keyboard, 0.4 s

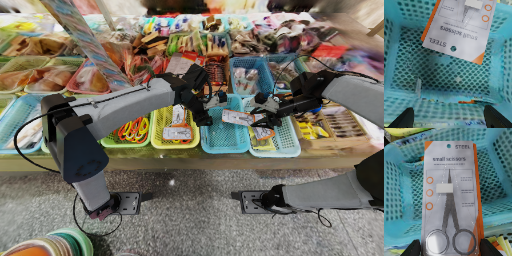R 263 422 264, -61 78 12, 21 1 98, 63. L 72 434 282, 57 82 6, 14 -2 -99, 77. Camera 575, -1 89 46, 100 1 0

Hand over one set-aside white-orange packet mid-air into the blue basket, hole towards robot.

R> a6 f4 w2 q3 l1 x7 L> d14 f3 e3 x1
